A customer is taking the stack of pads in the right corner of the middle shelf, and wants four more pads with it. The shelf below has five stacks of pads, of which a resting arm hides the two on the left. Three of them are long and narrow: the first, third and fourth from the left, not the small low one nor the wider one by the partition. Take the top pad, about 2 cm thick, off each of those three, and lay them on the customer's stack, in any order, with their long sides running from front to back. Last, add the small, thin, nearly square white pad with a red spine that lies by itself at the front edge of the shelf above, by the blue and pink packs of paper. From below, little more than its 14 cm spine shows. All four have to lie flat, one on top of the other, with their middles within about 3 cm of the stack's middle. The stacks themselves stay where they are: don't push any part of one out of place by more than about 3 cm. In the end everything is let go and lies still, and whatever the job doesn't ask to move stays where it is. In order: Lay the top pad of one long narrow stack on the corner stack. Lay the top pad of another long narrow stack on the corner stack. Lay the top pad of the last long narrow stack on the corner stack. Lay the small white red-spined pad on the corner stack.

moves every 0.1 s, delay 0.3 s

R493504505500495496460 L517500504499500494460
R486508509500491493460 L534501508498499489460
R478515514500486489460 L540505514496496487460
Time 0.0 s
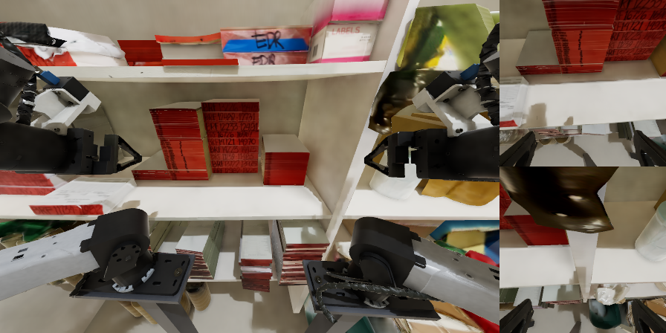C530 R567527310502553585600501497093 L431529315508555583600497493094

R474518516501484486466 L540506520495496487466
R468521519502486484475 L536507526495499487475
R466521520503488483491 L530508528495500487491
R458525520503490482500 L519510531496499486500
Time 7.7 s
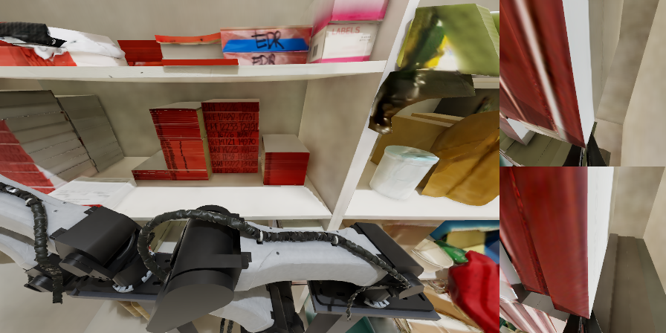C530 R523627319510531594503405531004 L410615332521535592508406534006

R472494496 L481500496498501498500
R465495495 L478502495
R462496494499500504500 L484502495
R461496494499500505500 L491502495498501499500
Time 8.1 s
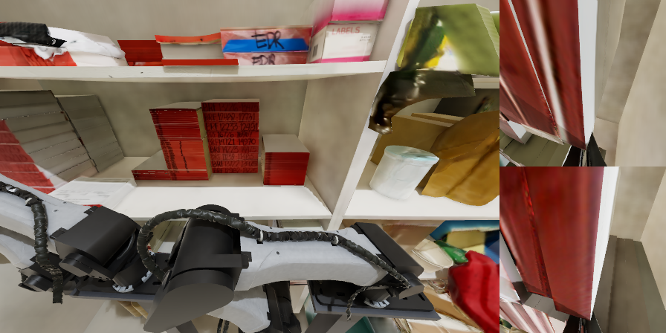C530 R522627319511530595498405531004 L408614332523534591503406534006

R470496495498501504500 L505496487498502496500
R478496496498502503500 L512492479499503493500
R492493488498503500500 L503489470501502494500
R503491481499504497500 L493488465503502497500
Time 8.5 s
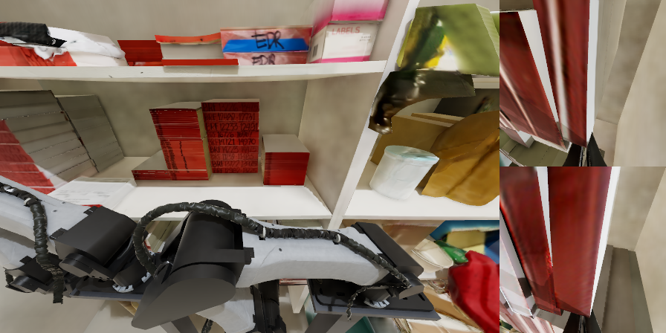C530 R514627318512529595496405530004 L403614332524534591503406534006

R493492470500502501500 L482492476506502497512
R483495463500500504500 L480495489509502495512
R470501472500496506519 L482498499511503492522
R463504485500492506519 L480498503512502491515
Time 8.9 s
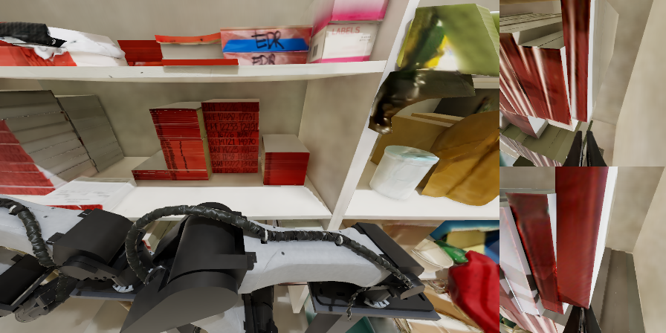C530 R510626315512529595496405530004 L396612324519532593504405532008

R465502498502490502530 L476498503512501491522
R462501502503488500520 L474498503512501492515
R460500502503488500525 L477498503511500493519
R461499501503488499515 L480499503510500493511
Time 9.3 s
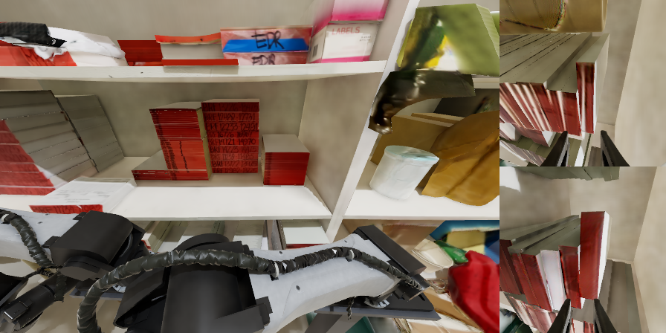C530 R498627306502530595503405530022 L385613321520526594506404526032

R468497500503490499513 L490498503508501492510
R474495499502492500505 L496499502506501492500
R482494498501495501500 L505498502505501492500
R486493498501497502500 L509499501503501492500
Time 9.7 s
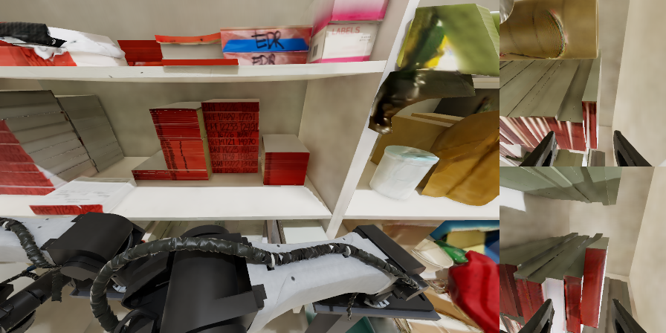C530 R489629308491528596497404528056 L372615322519517597509402516057

R487493498500499503500 L510500501502501492500
R489493499500499503500 L510501501502501493500
R490493499500500503500 L509502501501501493500
R491493499499500504500 L509503501501501493500
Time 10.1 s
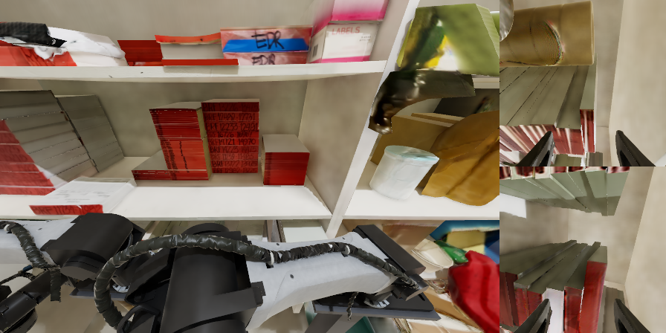C530 R486629308487526596493404526060 L370614322520513597508401512060

R491493499499500504500 L508503501501501494500
R494494499 L505501500501501496500
R496497499 L503500500
hold
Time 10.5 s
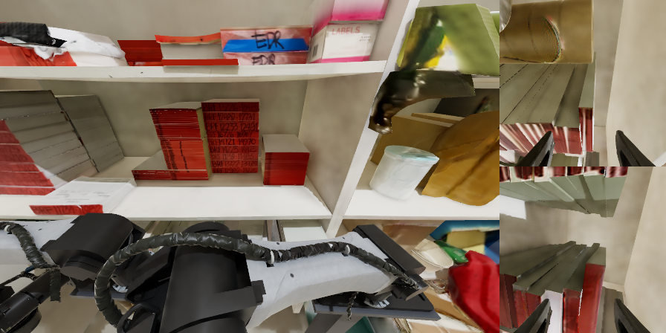C530 R485628308487526596493404526060 L371614323520512597504401511060

hold
hold
hold
hold
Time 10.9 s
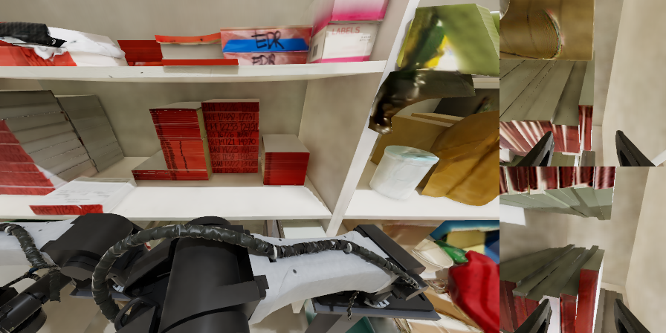C530 R483627308486526595496404526060 L372614323520510597501401510060

R499503507501501500500 L502502505500501501500
R497506514501503501500 L503503511500502501500
R497507519502504501500 L504504515501503501500
R498508521502504499500 L504504517
R501508521503504498500 L503504518502501500500
R502508520503503498500 L502502519502501500500
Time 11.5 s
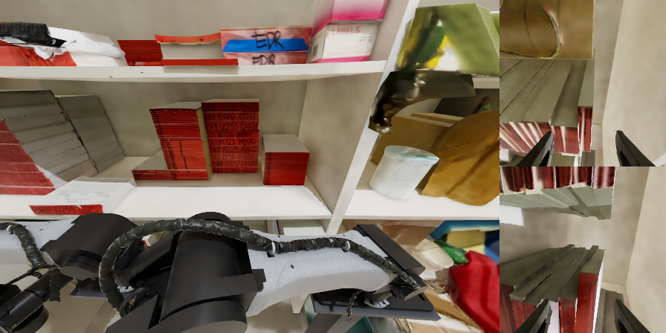C530 R482627310488526596498403526060 L373614324523510597502401510060

R504508520503503497500 L503502519503501500500
R504507519502503497500 L502501519503501500500
R505507515502503496490 L500500514502500500486
R507507511502502495490 L500499511502499500486
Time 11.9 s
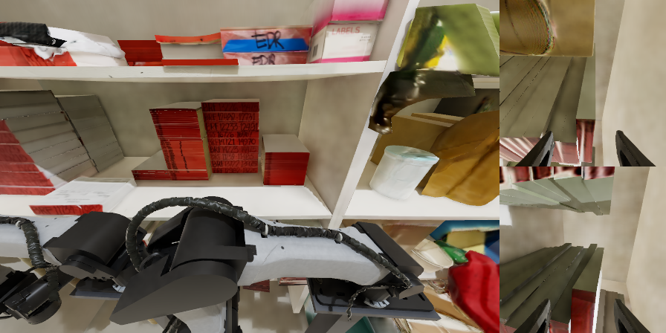C530 R482627317493524597500403524060 L375615330528509596502400509060

R507508505501500496460 L500499506501499499460
R506508502501500497460 L500500503500499499460
R506507501501500497466 L500500502500499499468
R506506501501500497473 L501501501500499499482
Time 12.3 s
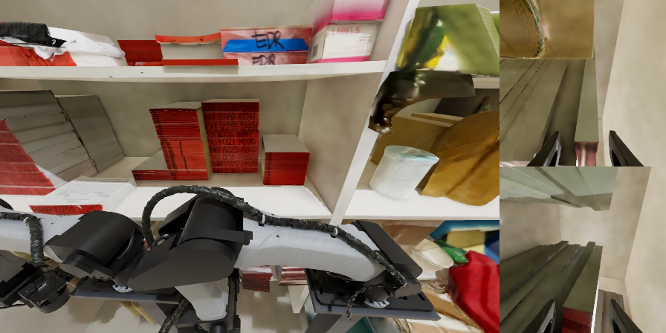C530 R482627322497523597499403523051 L376615334530508595503400507047

R507506501501500497473 L501501501500499499482
R507506501501500497473 L501501501500499499482
R506506500501500497490
R506504500500500497490
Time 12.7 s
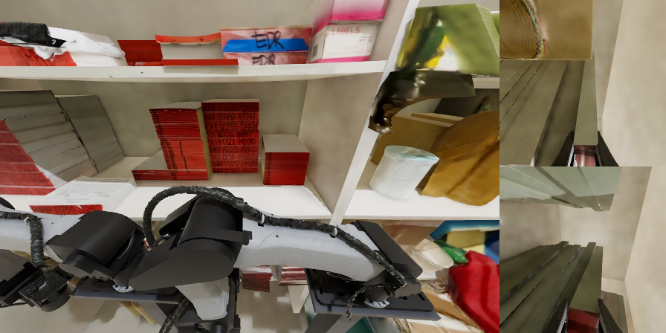C530 R482628322497523597499403523028 L376615335530507595503400507020

R508503495500498495490 L504500494500501498490
R510502490500497493490 L507499487500502497490
R511501482501495493490 L508499476501501498490
R512500475501493492490 L510500466501499499490
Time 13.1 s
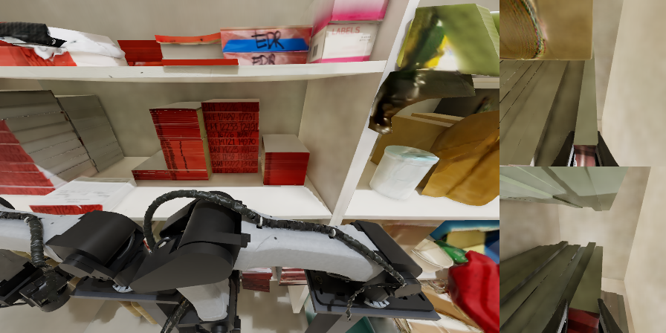C530 R482629322497522598499402522028 L376615335529507595503400507020

R513499470501492492490 L513503459501496501490
R514498469500492492490 L517505457501495503490
R518498469500494494490 L518502465501495503490
R521497470500496496490 L517499472501495504490
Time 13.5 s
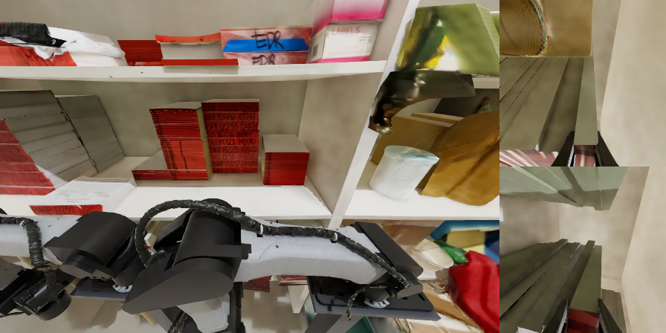C530 R485629318494521598494402520028 L376615330526506596501400506019

R520500474499498499490 L513499483500499504538
R519502478498499502490 L507499489500501504538
R514502486497501502530 L501499494499503505530
R512503492497502500530 L499499495499502505500
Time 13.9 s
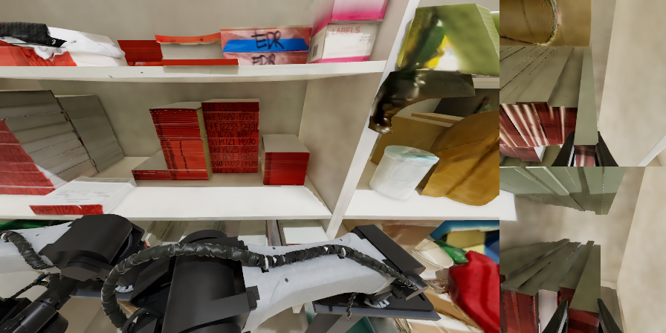C530 R487629310487520597490402519028 L380615321517504599499400504019

R509503496497503499526 L498499495499502505500
R506503498497503499500 L498499495500501505500
R504503497497502500500 L497498495500501504500
R503503497497502500500 L496498496500500504500
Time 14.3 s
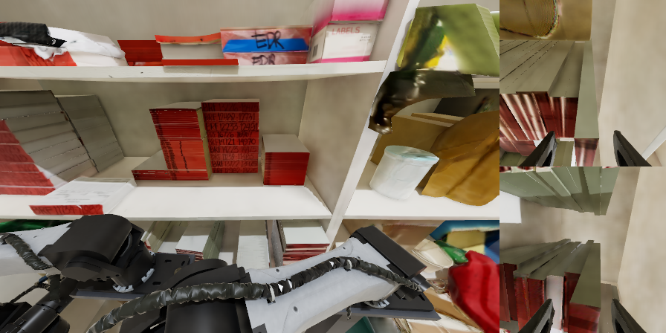C530 R490629304483519597493402518055 L382615319517504598499400504056

R502502497 L497498498
R501501498 L505498501501498500500
L513498504503496498500
R504493500503502498500 L519498508504496497500
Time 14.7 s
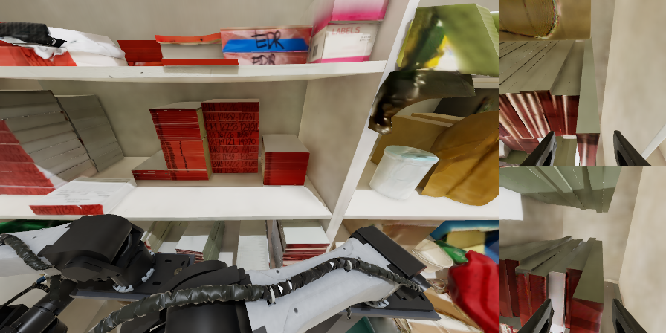C530 R491629304485520597493402519056 L382616318518505598503400504056

R508486502507504497500 L521498512504495498500
R509485501509505498500 L517501513504496498500
R510487502509505500500 L515503513503496499500
R515490504510506501500 L511505510502498499500
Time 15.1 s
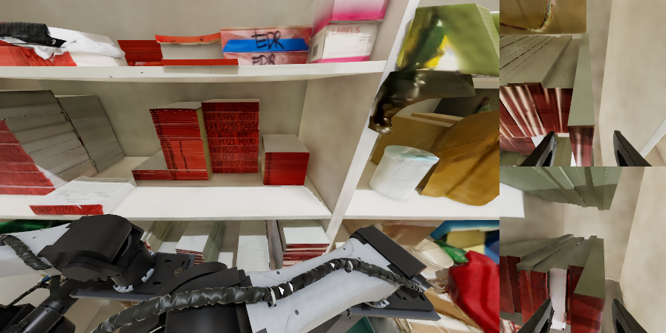C530 R492629304487520597493402520056 L386614319517502599501400502056

R520492505511508501500 L508504508
R523495508511510501500 L506505505
R524496510511511502500 L505505505501499497500
R520493510510509502500 L506505505501499497500
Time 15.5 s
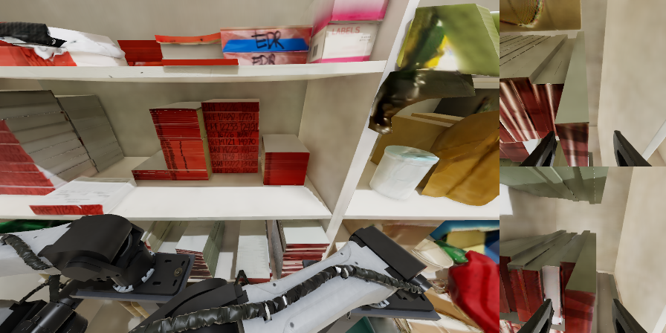C530 R493627303492513599496401512056 L389613321514500599502400499056

R517493510508508501500 L506505505501499496500
R512492508506506500500 L506504504500499496500
R507493506503504499500 L502502502
R505495504502503498500
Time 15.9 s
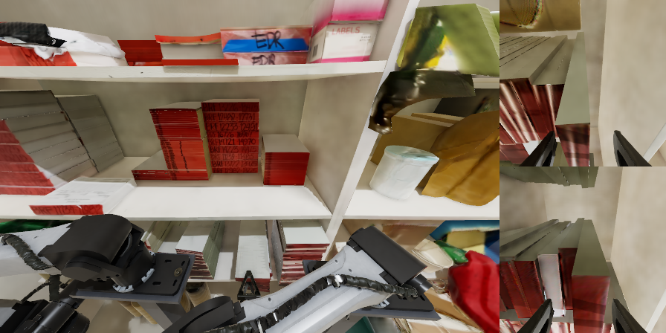C530 R498629305499504600501400504056 L389614321514499599502400499056

R504496503501502498500
R504496503501502498500
R504497503501502497500
R504497503501502498500
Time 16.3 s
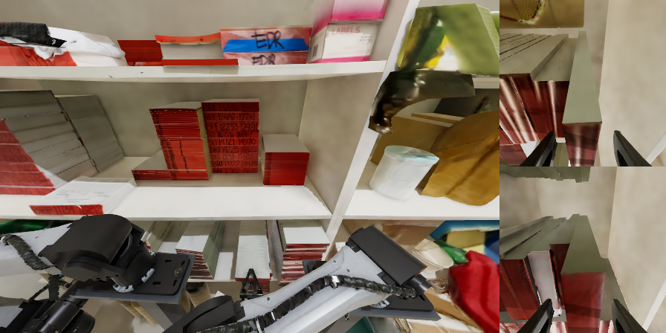C530 R500628306501501600502400501056 L390614322513499599500400499056

R502498502
R502499501
hold
hold
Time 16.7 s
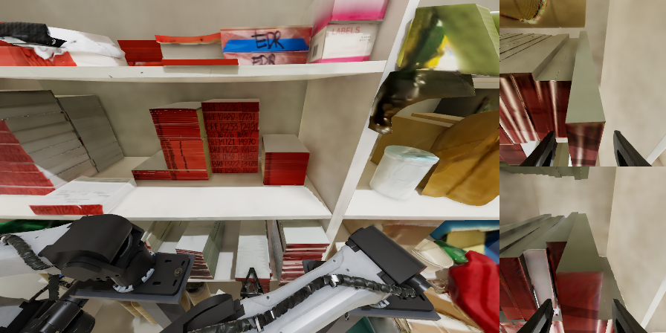C530 R500627306502500600501400500056 L390615322513499599499400499056

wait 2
R500501502500500500496 L499499502500500501494
R500501505 L499499505500499501494
R501501507500500500493 L499499507500498501490
R501501508500500500495 L499499507500498501493
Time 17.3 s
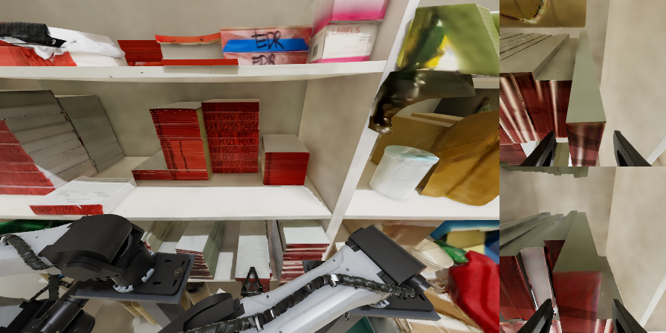C530 R501627306503500600500400500056 L390615322513499599499400499056

R500501505 L497499504500498502487
R498502502 L496500501500498502490
R496503500 L495500500500498502495
R496503500 L496500499
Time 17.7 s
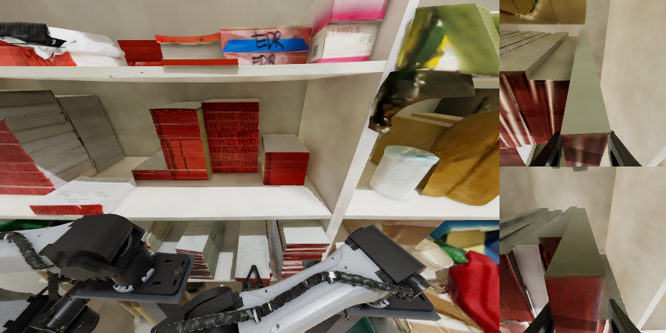C530 R502627308506499600499400499049 L392615324513499599498400499045

R496502500500497501500 L496500499
R496503500500497501500 L497500499
R497502500500498501460 L497500499
R498502500500498501460 L497500499
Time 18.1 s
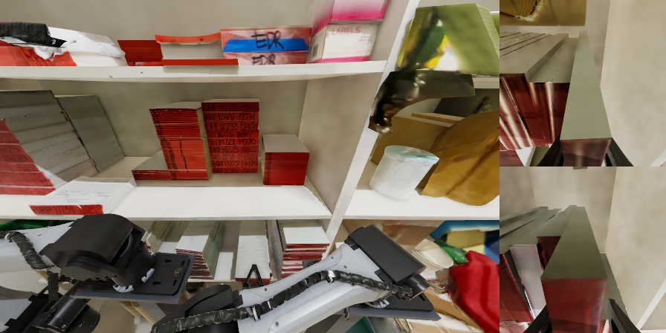C530 R503627309506499600499400499049 L391615324512499599498400499036

R498501500500499501471 L498500499
R498500500500499500477
R498499500500499500477
R498499500500499500477
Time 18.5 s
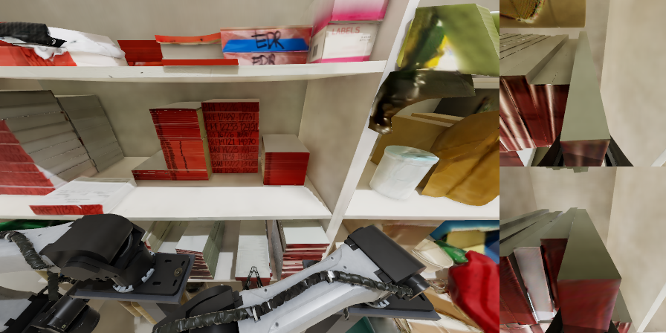C530 R502627309505499600500400499024 L391615324511499599499400499036

R498492499501499495490
R497485499503499490490
R497477499502499490490
R497470499502498490490
R497458497501498489490
R495451494500499489490
R494445491499499490490
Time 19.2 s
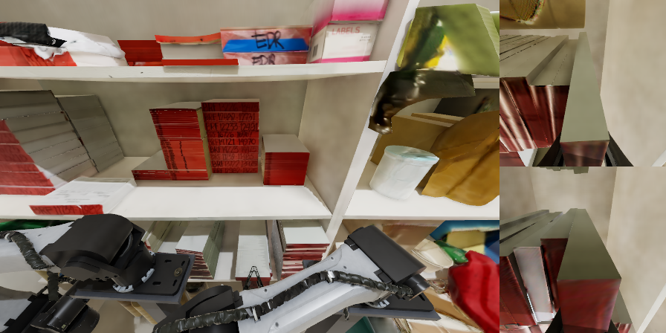C530 R502627309504499600499400499024 L391615324511499599500400499036

R494444487498498491490
R497442481497496490490
R500441476496496489490
R502440468494495489490
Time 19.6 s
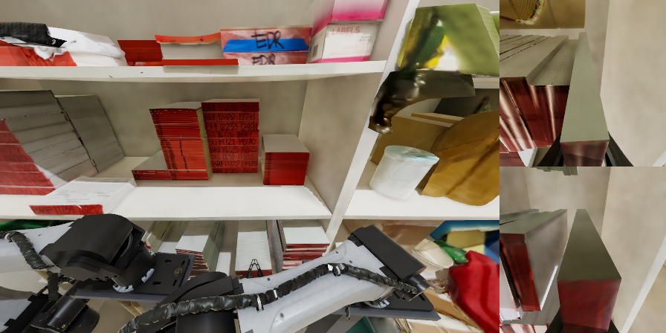C530 R502615309501501600494400501024 L391615324511499599500400499036

R503440462492494488490
R505439458489492487490
R507437456488490486490
R510434459487489484490
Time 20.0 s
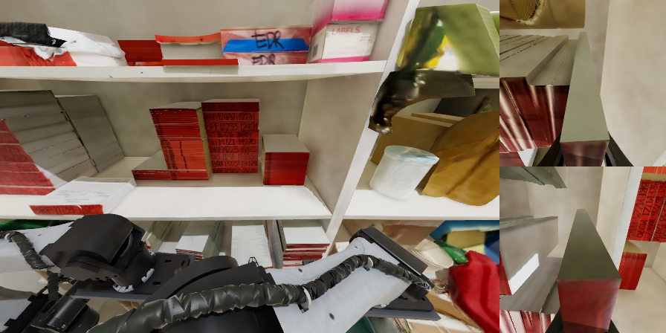C530 R500599300493508599493401508024 L391615324511499599500400499036

R511432462487487484490
R512428470489486483490
R514423477491484482490
R513418487493482483490
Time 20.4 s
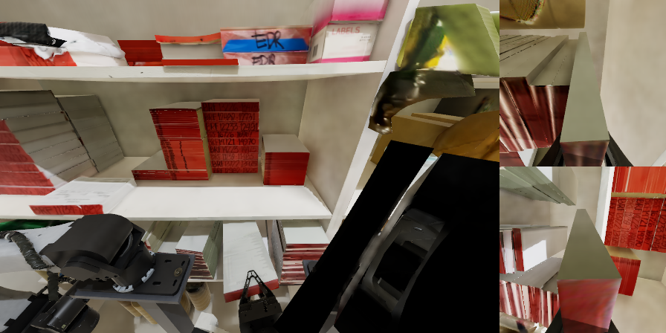C530 R500584284482530594492405529024 L391615324511499599500400499036

R513414494495481485490
R507412504497480489490
R502411512499479493490
R495414527504481499490
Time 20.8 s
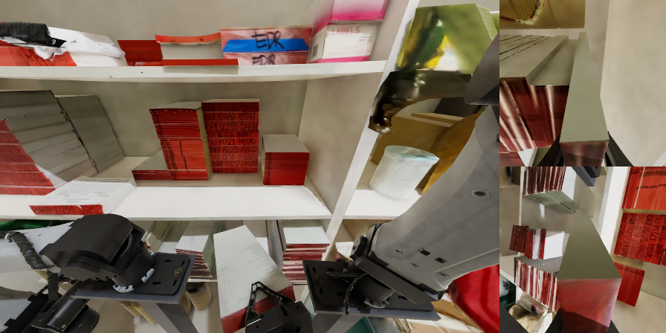C530 R502566272473554580482416551024 L391615324511499599500400499036

R489416538509483504490
R486420550515488508490
R485419556520490513490
R488418559524493517490
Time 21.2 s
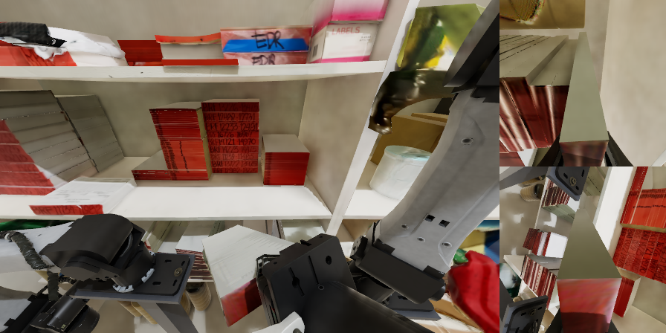C530 R503544273464566566472425560024 L391615324511499599500400499036

R492417560526496519490
R500417561528500521490
R507417561529503521490
R516418559529507522490
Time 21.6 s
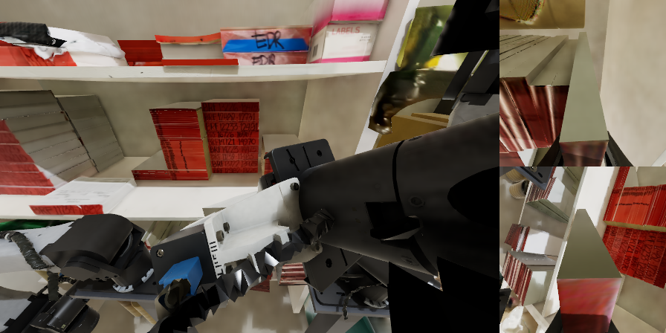C530 R504530287461563567471422556024 L391615324511499599500400499036

R522418557528511524490
R530422554526514524490
R537425552525518525490
R546437549524522524490
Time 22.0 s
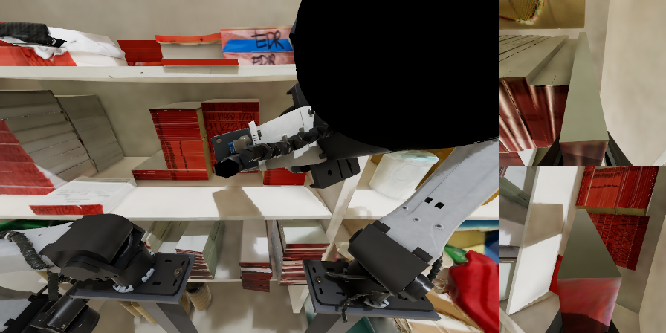C530 R510517304462551577476414545024 L391615324511499599500400499036

R553448546524525523490
R551461540524528521490
R547466534523529521490
R527465528523526522490
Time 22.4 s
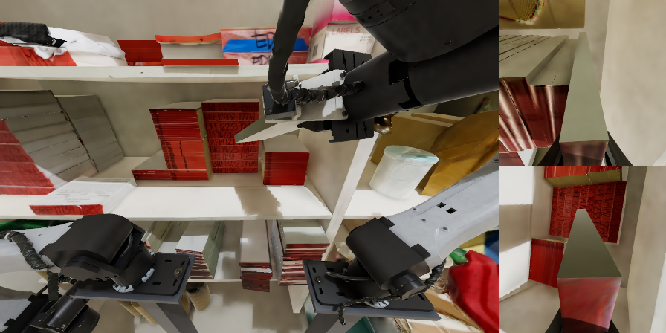C530 R521508316467540585487409538024 L391615324511499599500400499036

R513461525523523524490
R500457524523519525490
R495454524524517527490
R494457526524517525490
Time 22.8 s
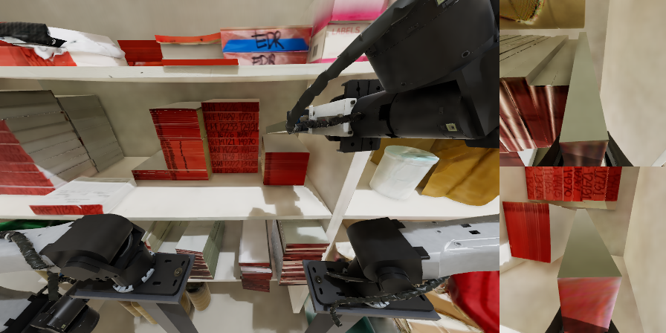C530 R538513327490527596493404527024 L391615324511499599500400499036

R494461526523516521490
R493464526522515518490
R492466525521513516490
R494464522520512517490
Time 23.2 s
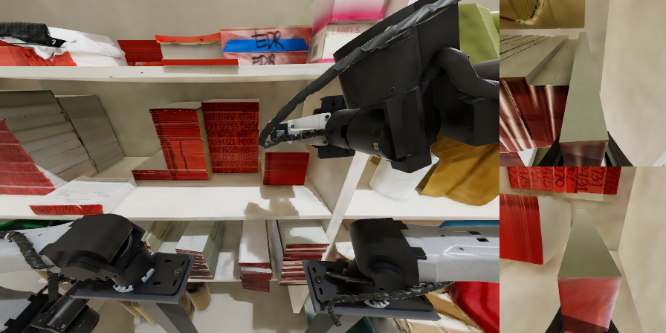C530 R535516332498519598491402519024 L391615324511499599500400499036

R495460518520510518490
R498455513520508521490
R500449509519506524490
R504444505519505527490
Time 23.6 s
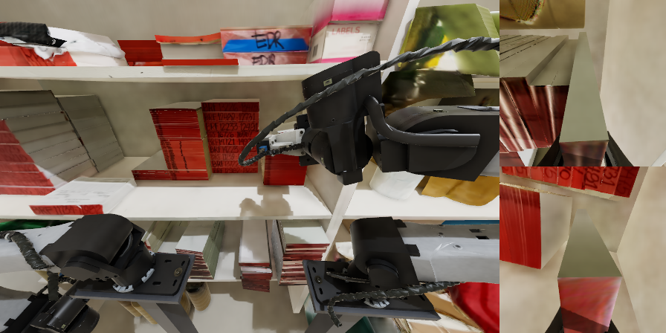C530 R531523339507515599480403516024 L391615324511499599500400499036

R506441502518505529490
R507444500517504529490
R507448500516504527490
R507449499516504527490
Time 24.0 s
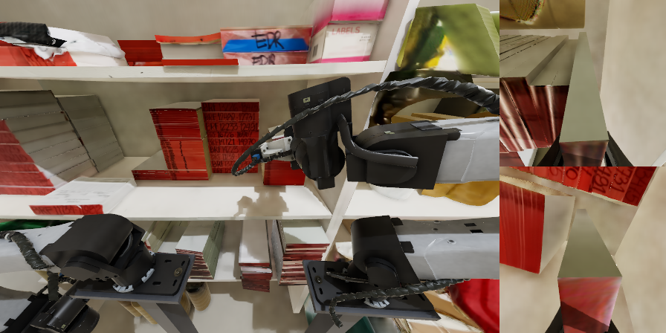C530 R529525342509512599474404514024 L391615324511499599500400499036

R507449499515504527490
R507451499515504527490
R505455500513503525490
R501460500512502522490
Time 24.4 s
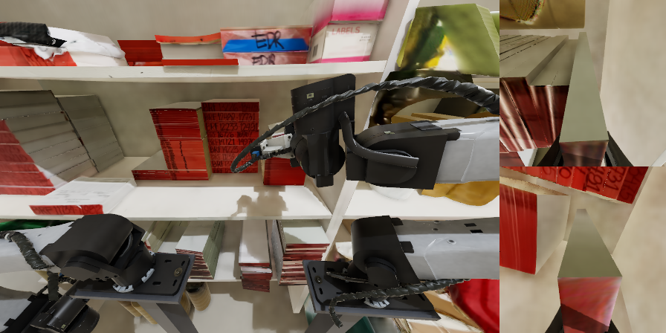C530 R529523342510510599476404512024 L391615324511499599500400499036

R498466501510500520490
R497474501509498517490
R496481501507497513490
R495486501505497510490
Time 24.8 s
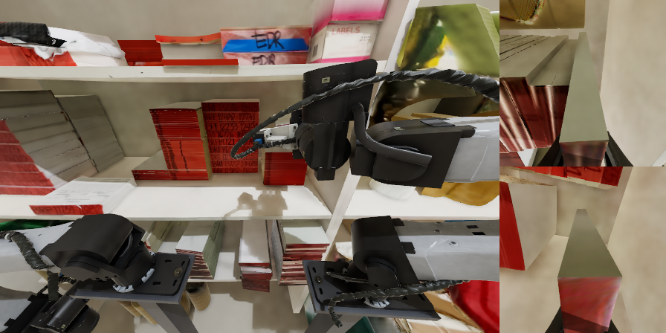C530 R531518342513505599483402507024 L391615324511499599500400499036

R495490501504497508490
R495493501503497506490
R495495501502497504490
R496498500501498502490
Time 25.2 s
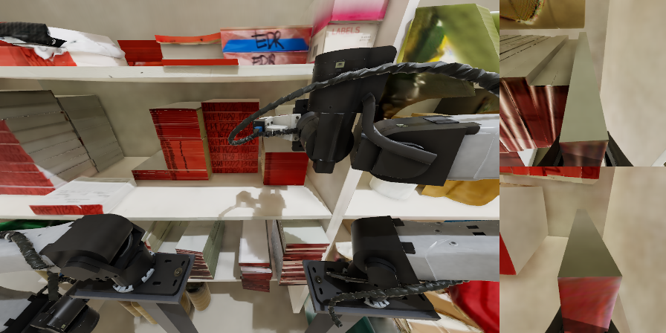C530 R532513342514501599493400502024 L391615324511499599500400499036

R496500500
R497502500
R497502500
R497502500
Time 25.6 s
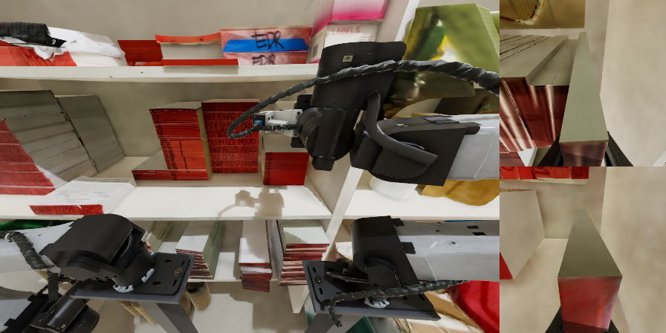C530 R532511342514499599498400499024 L391615324511499599500400499036

R498502500
hold
hold
hold
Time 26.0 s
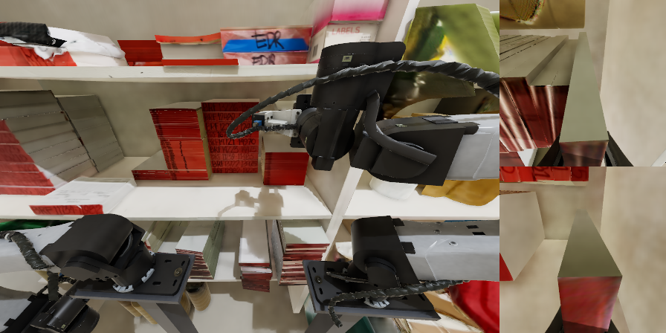C530 R531511342513499599498400499024 L391615324511499599500400499036

hold
R497500509504497505490 L500499501500500499465
R492498518509493510490 L500498500500500498465
R492505526511492511490 L501493500501501496483
R494511529512492509490 L501488499502501493483
R495515528511491506490 L506480494502503493483
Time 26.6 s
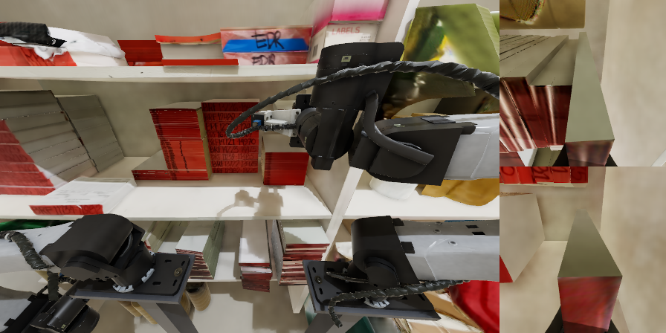C530 R531510343512497599500400497024 L391615324511499599500400499018

R495515527511490505490 L509471489503504493490
R498515523509491505490 L513464482503504493490
R500516520508492505490 L514460477504504492490
R502521513503493504490 L517460470504504491490
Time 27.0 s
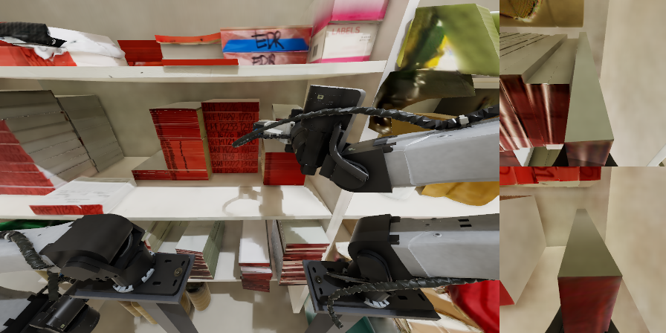C530 R532518353512494599502400494024 L391614324512499599498400499018

R505526508500494503490 L520461465505505490490
R504519504499496503490 L522462457505503489490
R502512505499498503490 L523462451505502488490
R501503506501499505490 L521460446505498488490
